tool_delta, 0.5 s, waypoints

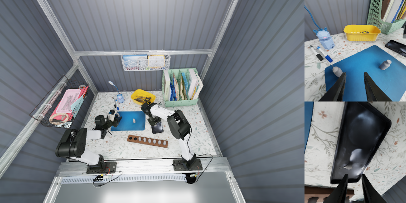R 27 841 446, 23 97 10, 84 -25 48, 29. L -301 811 493, 47 38 80, 87 -1 -50, 41. Camera 892, -1 77 63, 100 1 0

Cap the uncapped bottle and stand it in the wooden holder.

R502504484498505593501 L526591526476503510499
